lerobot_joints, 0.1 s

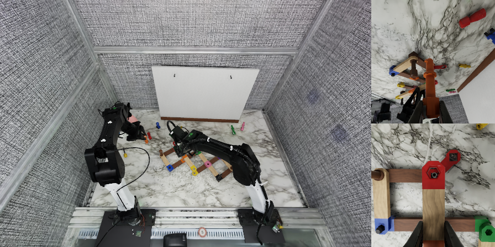R joints 52 125 105 -50 6 17, 328 84 85, 31 21 -93, 56 -83 0, 25. L joints 10 105 96 -76 29 -78, 364 289 174, 15 -45 -88, 98 -2 17, 19. Camera -124 59 886, 64 0 -77, 0 -100 0
{"right_j1.pos": 52.0, "right_j2.pos": 124.5, "right_j3.pos": 105.4, "right_j4.pos": -50.0, "right_j5.pos": 6.2, "right_j6.pos": 16.5, "right_grip.pos": 27, "left_j1.pos": 10.2, "left_j2.pos": 104.8, "left_j3.pos": 95.9, "left_j4.pos": -76.3, "left_j5.pos": 28.8, "left_j6.pos": -77.7, "left_grip.pos": 21}

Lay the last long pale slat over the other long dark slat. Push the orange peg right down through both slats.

{"right_j1.pos": 51.9, "right_j2.pos": 124.6, "right_j3.pos": 105.6, "right_j4.pos": -50.1, "right_j5.pos": 6.2, "right_j6.pos": 16.6, "right_grip.pos": 15, "left_j1.pos": 10.6, "left_j2.pos": 104.7, "left_j3.pos": 95.9, "left_j4.pos": -79.8, "left_j5.pos": 29.1, "left_j6.pos": -78.9, "left_grip.pos": 7}
